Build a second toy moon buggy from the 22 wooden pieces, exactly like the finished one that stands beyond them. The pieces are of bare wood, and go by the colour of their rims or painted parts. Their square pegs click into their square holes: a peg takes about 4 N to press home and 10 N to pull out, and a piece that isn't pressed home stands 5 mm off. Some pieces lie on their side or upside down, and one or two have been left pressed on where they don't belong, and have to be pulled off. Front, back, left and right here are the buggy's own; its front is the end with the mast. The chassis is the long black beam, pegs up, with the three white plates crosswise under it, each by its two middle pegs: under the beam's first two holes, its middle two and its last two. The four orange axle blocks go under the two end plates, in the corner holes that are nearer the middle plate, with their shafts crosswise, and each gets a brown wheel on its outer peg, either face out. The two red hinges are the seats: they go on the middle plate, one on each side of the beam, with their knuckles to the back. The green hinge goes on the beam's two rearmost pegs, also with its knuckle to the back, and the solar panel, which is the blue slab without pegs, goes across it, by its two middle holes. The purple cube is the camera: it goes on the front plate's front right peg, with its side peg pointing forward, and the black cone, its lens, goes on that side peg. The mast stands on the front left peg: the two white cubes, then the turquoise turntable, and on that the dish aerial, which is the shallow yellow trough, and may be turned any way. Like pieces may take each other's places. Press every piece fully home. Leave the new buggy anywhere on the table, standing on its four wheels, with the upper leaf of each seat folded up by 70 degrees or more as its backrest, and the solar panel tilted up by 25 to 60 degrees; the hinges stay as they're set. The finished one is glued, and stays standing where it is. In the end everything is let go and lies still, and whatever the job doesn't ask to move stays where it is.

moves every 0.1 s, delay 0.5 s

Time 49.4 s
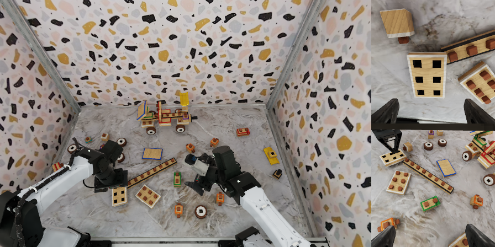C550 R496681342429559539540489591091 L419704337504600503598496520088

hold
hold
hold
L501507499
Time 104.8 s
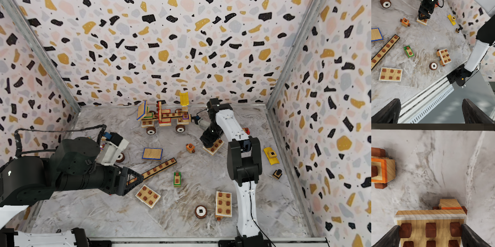C550 R522710397489599510566499575077 L456634317562571535577455455077

R500481501
R497468500499507500490
R494463495497514499490
R489474489493528499490
R484488484490540499490
R479502480489548499490
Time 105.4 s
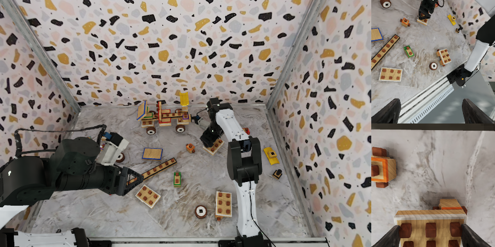C550 R522707398489599511566499575077 L456634317562571535577455455077

R479507481490552499490
R481506484493555499490
R483503488496557499490
R483502490498558499490
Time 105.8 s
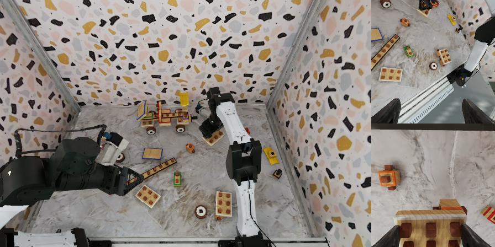C550 R520693399491598515580498560077 L456634317562571535577455455077

R482503491499558499490
R482505490500558499490
R483506490501558499490
R485509490502553498490
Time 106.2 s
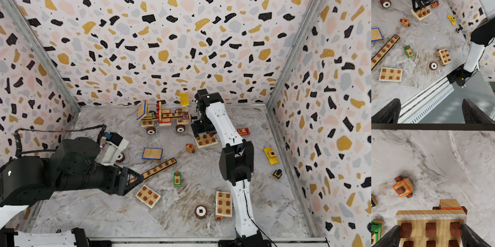C550 R512694394497599510599501515077 L456634317562571535577455455077

R488510493503548498490
R493522495503534498490
R498534497502523498490
R502536498501513498490
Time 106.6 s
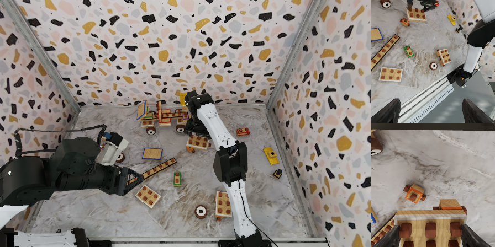C550 R505694391502600510592501461077 L456634317562571535577455455077

R500520504505507499490
R498502508508503500490
R499494507507501500490
R500493503505501500490
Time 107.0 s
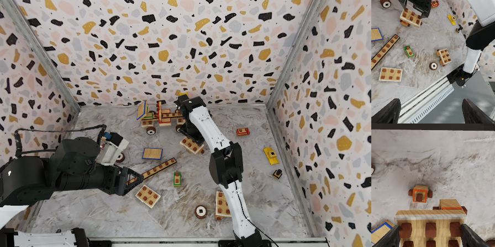C550 R501701388508599507572499430077 L456634317562571535577455455077

R501493499504500499490
R502493498503500499490
R502492497
R501492499
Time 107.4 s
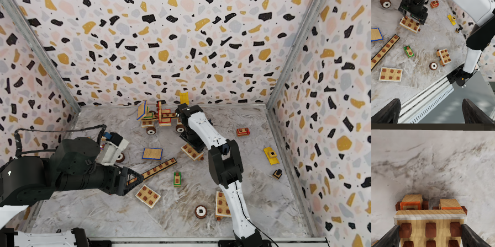C550 R501708389508599507567500426077 L456634317562571535577455455077

R500493499
R500495499
R500498499
R501501499
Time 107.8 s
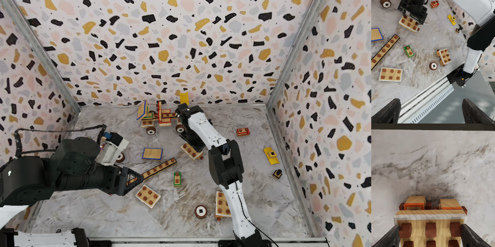C550 R501708389508599508567501426077 L456634317562571535577455455077

R501502499
hold
hold
hold
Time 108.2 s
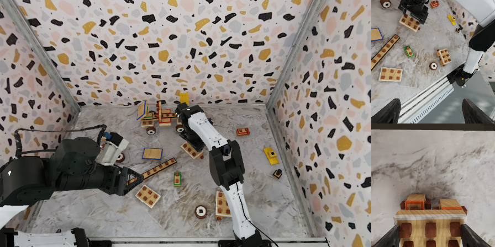C550 R501706389509599511567502426077 L456634317562571535577455455077

R500491501
R500482501
R501488503
R502500503500500499490
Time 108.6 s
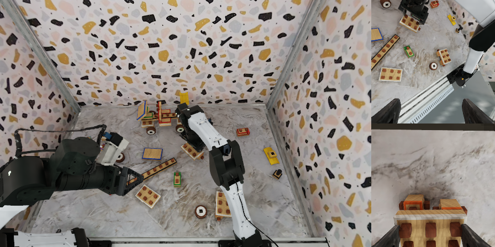C550 R501706389509599510567501426077 L456634317562571535577455455077

R503514500
R503520500
R503517500
R501511502
R501506504
R501505503
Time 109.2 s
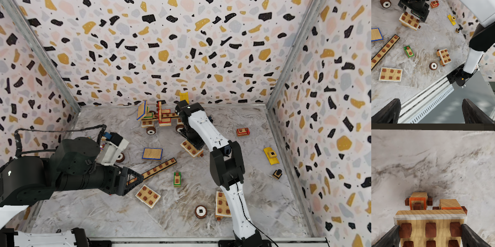C550 R501703389509599511567502426077 L456634317562571535577455455077

R501505502
R501505502
R501504501
R501504501
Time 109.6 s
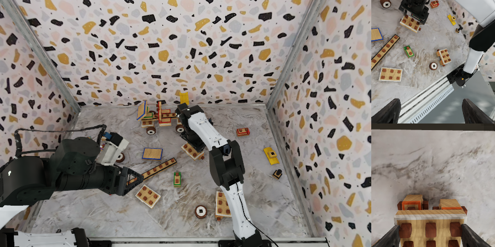C550 R502706389510599510567501426077 L456634317562571535577455455077

R501504501
R500513499497500498490
R500522497495500497490
R500521497495500497490
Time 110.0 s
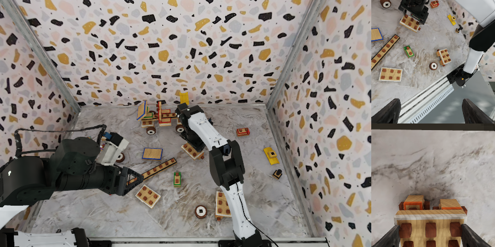C550 R501706389510599511567501426077 L456634317562571535577455455077

R501519498495500498490
R501514498496500498490
R500510499497500499490
R501513497496500498490
R502516494495500498490
R503521491493500497490
R505527487492500497490
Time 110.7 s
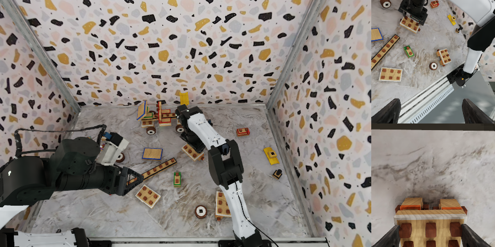C550 R502709389511599508567499426077 L456634317562571535577455455077

R506529485490500497490
R506530483490500496490
R506527483490500496490
R506527483489500496490
R504518489493500497490
R502510494496500499490
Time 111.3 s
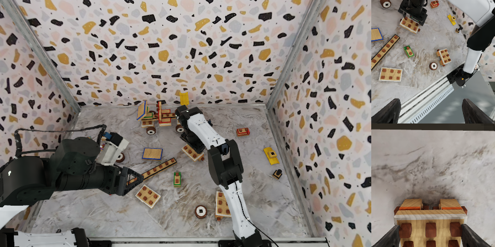C550 R502711389511599508567499426077 L456634317562571535577455455077

R501503498498500500490
R499496501501500500490
R499497501
R499497501
